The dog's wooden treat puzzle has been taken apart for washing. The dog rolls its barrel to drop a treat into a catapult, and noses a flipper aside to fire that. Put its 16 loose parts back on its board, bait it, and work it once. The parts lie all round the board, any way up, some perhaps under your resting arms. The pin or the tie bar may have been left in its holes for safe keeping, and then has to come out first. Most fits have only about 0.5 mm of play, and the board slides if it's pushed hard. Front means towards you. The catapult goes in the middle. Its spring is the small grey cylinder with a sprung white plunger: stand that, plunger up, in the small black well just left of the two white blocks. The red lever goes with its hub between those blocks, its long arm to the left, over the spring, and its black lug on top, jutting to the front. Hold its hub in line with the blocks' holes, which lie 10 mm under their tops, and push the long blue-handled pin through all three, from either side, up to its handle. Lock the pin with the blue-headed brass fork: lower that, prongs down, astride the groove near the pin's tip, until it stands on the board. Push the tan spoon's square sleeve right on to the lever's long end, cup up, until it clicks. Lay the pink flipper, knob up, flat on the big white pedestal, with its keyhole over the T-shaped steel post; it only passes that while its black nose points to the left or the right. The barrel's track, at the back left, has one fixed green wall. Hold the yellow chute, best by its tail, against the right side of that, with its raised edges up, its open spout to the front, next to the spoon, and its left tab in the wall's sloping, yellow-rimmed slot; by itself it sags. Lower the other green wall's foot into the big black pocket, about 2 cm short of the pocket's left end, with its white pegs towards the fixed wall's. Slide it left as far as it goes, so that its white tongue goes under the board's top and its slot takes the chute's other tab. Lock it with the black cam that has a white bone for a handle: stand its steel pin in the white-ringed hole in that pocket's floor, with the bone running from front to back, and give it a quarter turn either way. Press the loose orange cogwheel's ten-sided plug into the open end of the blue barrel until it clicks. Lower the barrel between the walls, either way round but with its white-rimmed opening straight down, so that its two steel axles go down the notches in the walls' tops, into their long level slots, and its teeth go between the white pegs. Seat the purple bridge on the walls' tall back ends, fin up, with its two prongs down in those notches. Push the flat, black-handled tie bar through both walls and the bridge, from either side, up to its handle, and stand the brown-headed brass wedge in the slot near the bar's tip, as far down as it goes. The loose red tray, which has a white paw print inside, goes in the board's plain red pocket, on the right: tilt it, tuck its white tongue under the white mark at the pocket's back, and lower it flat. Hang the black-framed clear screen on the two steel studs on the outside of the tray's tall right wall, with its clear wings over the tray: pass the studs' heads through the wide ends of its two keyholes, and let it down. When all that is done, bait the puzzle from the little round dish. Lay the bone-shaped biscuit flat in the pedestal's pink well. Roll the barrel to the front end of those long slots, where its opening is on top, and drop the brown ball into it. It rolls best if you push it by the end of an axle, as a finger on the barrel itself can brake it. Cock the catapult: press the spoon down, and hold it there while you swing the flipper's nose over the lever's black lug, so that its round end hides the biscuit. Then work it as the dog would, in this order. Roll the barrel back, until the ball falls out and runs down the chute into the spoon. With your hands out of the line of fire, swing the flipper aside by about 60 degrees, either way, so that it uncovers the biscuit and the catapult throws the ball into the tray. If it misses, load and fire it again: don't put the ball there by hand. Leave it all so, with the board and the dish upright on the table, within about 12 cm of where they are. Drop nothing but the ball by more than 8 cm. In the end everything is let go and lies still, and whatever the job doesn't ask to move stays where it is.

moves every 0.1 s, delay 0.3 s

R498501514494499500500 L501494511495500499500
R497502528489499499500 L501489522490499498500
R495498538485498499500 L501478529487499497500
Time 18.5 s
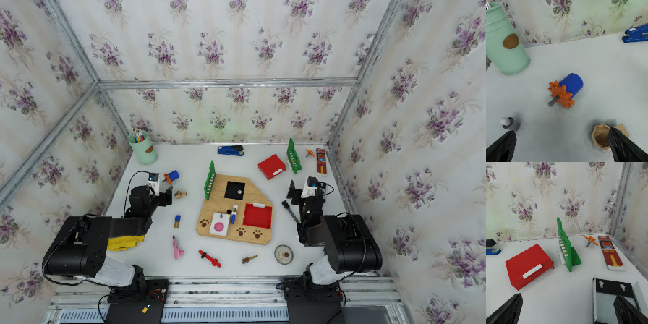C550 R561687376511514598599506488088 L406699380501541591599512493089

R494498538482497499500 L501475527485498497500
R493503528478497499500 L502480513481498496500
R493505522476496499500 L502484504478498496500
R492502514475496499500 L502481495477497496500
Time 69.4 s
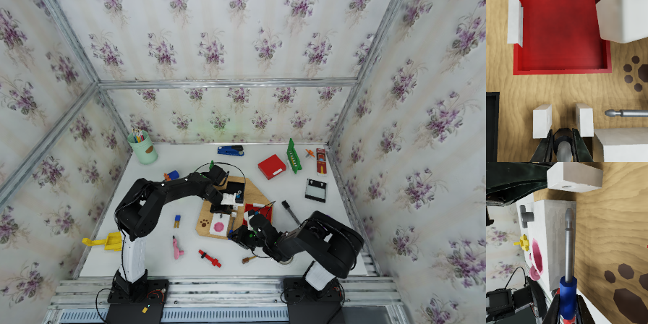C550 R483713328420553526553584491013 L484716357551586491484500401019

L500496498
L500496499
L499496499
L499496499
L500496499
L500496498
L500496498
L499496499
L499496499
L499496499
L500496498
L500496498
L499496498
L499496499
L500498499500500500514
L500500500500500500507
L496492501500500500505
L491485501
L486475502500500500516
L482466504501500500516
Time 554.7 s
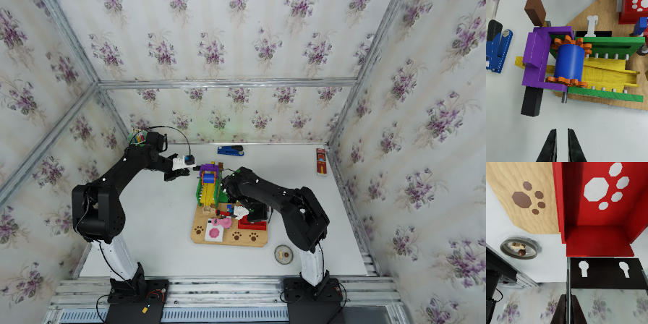C550 R520695339548588497508499600003 L438684386556579524510522403011

R504497493498500498498
R504497493497500498498
R504497494497500498498
R505497494497500498498
R505497494497500498498
R505497494497501498498
R505497494498501498498
R505497494497501498498
R505497494497500498498
R505497494497500498498
R505497494497500498498
R505497494497501498498
R505497494498501498498
R504497494498501498498
R504497494498500498498
R504497494498500498498
R504497494498500498498
R504497494498500498498
R504497494498500498498
R504498495
R503498496
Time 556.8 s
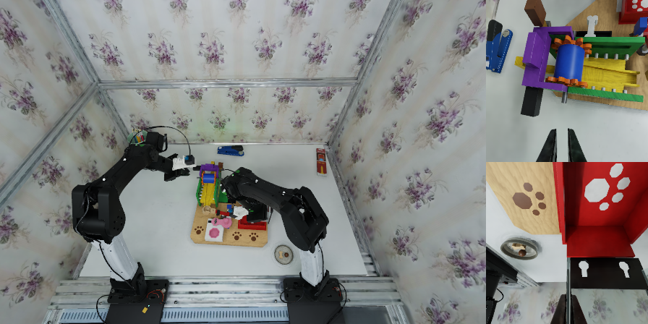C550 R520694339548588497508499600003 L438684386556579524510522403011

R502499497
R502499498
R502499498
R502499499
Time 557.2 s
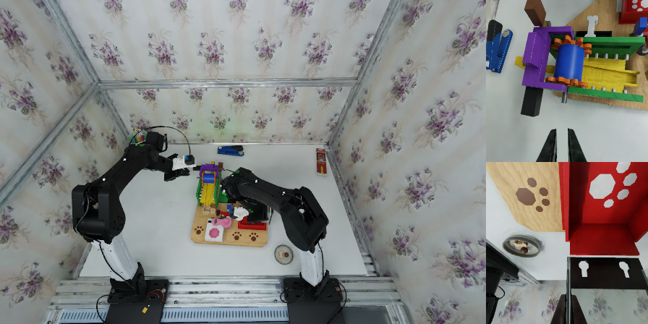C550 R520694338549587496508500600003 L438684386556579524510522403011

R500503499
R499506499
R498507499
R498510499
R499512500
R499514500
R498515501
R497512502
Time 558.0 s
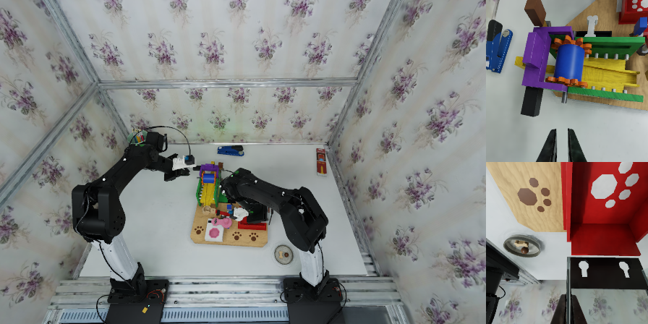C550 R520695337550587496508501600003 L438684386556579524510522403011

R497510502
R497508502
R498507501
R498507501
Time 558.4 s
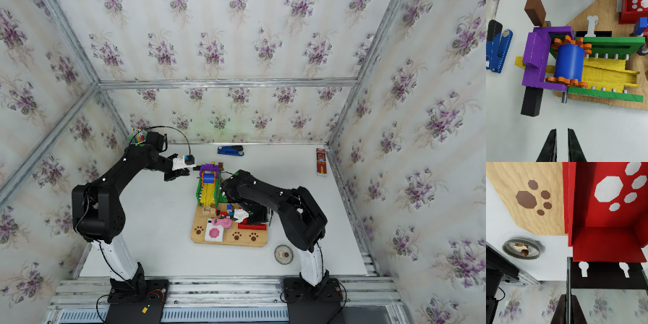C550 R520697337550586495508501600003 L438684386556579524510522403011

R498507501
R498507500
R498507500
R498507500
R499507501
R499506501
R499505501
R499504501
R499504501
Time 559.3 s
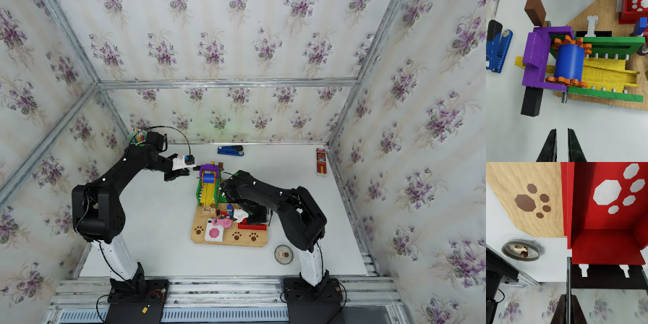C550 R520697337550586496508501600003 L438684386556579524510522403011

R499504501
R499504500
R500503500
hold
hold
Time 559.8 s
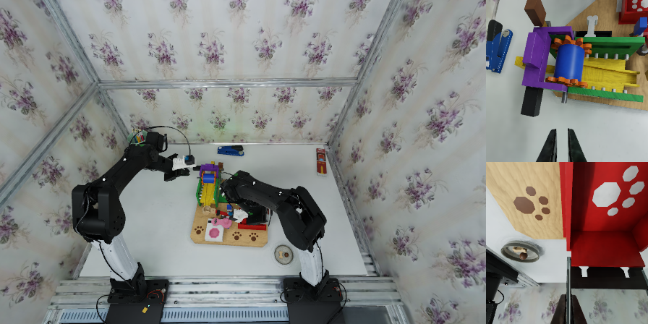C550 R520698338550587496508500600003 L438684386556579524510522403011

hold
R498500500
R496500501
R494500501
R492499501
R490497501
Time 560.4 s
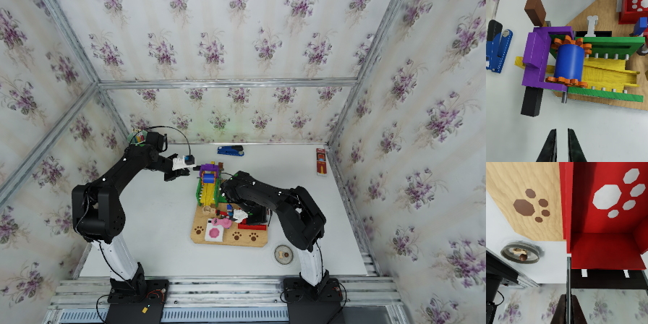C550 R520699337550587495508501600003 L438684386556579524510522403011

R490496501
R491496501
R492496501
R492496502
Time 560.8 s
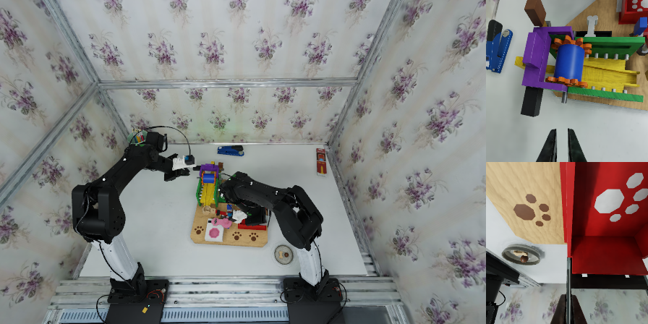C550 R519700337551586494509502600003 L438684386556579524510522403011

R492496502
R492496502
R492496502
R492496502
R493497502
R493499502
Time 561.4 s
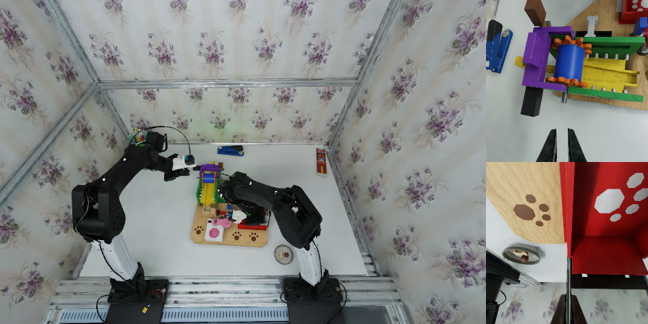C550 R519699337552585494509501600003 L438684385556579524510522403011

hold
hold
hold
hold
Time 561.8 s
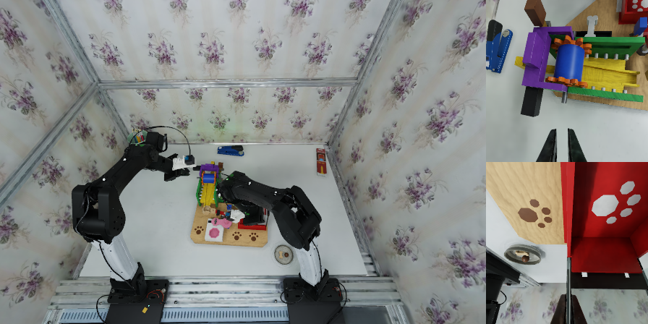C550 R517698337551586495508501600003 L438684385556579524510522403011

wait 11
R499502501
R500505500
R500507500
R500509500
R499511500
R499512500
R499510499
R499509499
R499508499
R499509499
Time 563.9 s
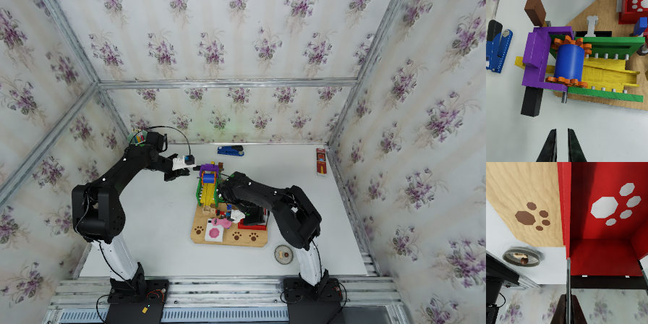C550 R517700338550586495508500600003 L438684385556579524510522403011

R499508499
R499508499
R499508499
R499508499
R499508499
R499507500
R499504500
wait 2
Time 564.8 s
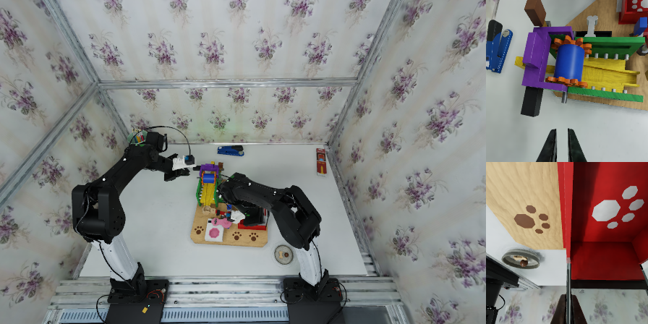C550 R517701338550586495508500600003 L438684385556579524510522403011

hold
R503497499501500498514
R507494498501500496508
R502486498500500496505
R501476495498500495500
R497468495498500495500
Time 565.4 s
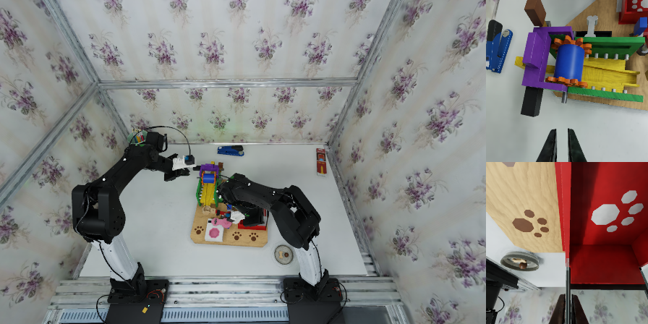C550 R516702339548588497508498600013 L438684385556579524510522403011

R496465495497501495500
R499466493497500495500
R508475489495501493500
R516482486494501491500
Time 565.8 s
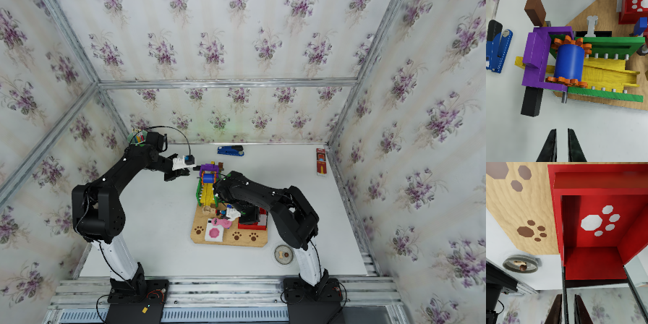C550 R510697341545589501507495600010 L438684385556579524510522403011

R518487486494501490500
R517488488495501491500
R516489489495501492500
R516489489495501492500
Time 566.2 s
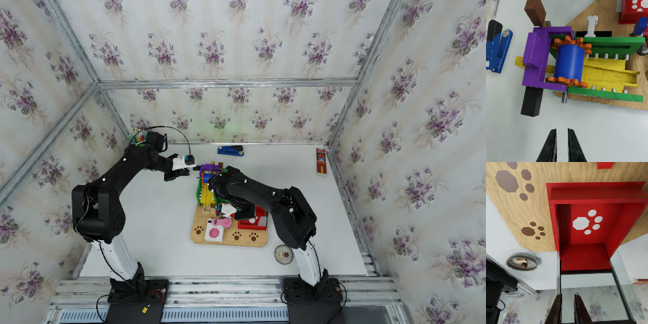C550 R508693341544590501507495600010 L438684385556579524510522403011

R516489489495500492500
R516489489495500492500
R516489489495500492500
R516489489495501492500
R516489489495501492500
R514490490495500493500
R513490491496500493500
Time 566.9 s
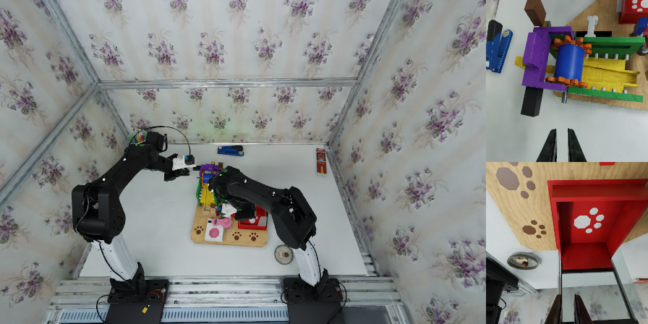C550 R509693341545589501508495600010 L438684385556579524510522403011

R513491492496500494500
R512491492496500494500
R512491491496500494500
R512491492496501494500
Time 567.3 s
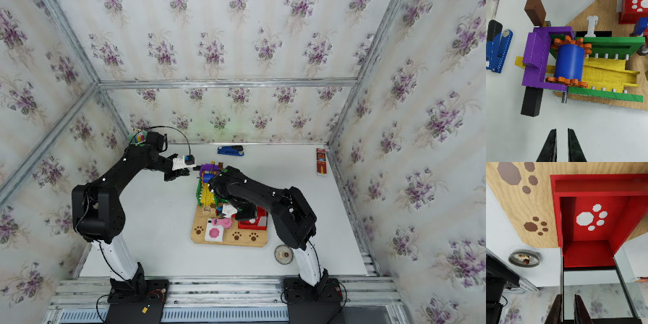C550 R509693340546589500508496600010 L438684385556579524510522403011

R512491492496501494500
R512491492496500494500
R512491492496500494500
R512491492496500494500
R512491492496500494500
R512491492496500494500
R511492492496500494500
R511492492497501494500
R511493492496501494500
R512494492496500494500
R511493492496500494500
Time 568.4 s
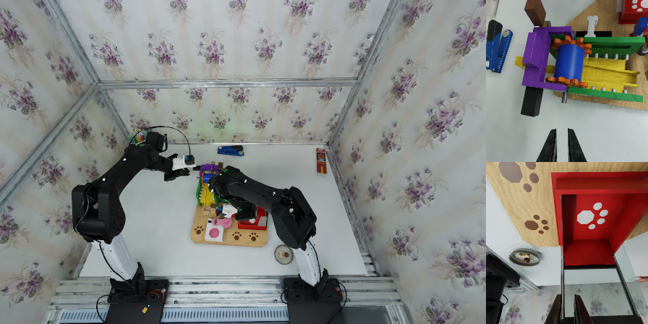C550 R509692340546589500508496600010 L438684385556579524510522403011

R508495494497500496500
R503498498499500498500
R500500500500500500500
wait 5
R504486497503504503511
R507472494507509507511
R515459487512519513506
R524448480516527517500
R537454468515537517500
